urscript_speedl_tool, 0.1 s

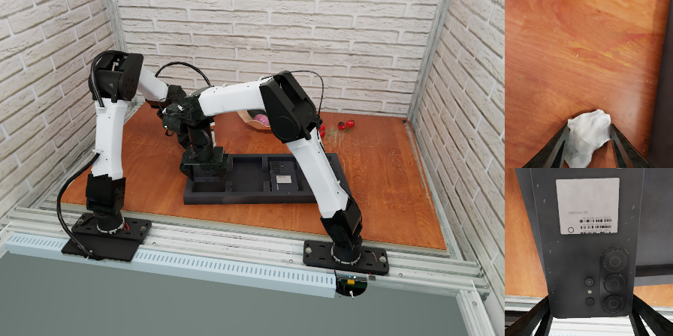R -128 623 804, 3 99 12, 100 -3 -3, 79. L -185 686 1067, 53 83 14, 27 -1 -96, 49. Camera 701, 0 59 81, 100 0 0

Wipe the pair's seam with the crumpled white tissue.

speedl(in_tool([0.008, -0.018, 0.011, 0.06, 0.00, 0.08]), a=5) # right
rq_move(151) # right
speedl(in_tool([0.000, 0.000, 0.000, 0.00, 0.00, 0.00]), a=5) # left
rq_move(217) # left
